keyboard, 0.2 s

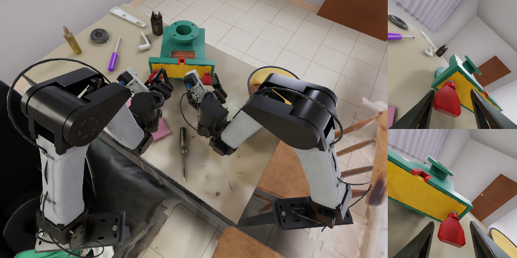R 62 508 447, 2 -1 100, 82 -57 -2, 65. L -101 504 454, 4 0 100, 68 -73 -3, 65. Camera 605, 4 89 46, 100 -4 0

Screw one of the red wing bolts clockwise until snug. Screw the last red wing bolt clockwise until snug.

R> k1 l22 x39 L> k1 l21 x39
